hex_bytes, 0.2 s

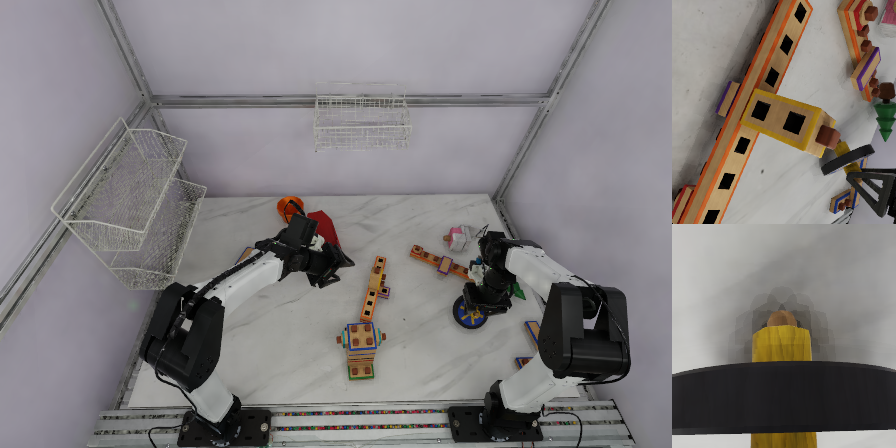R 381 816 383, -3 99 -10, 100 2 -6, 49. L 24 730 460, 70 68 21, 61 -73 30, 55. Camera 878, 0 76 65, 100 0 0

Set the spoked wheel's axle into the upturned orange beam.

7FF8038068017F98007C9800800800800800800698
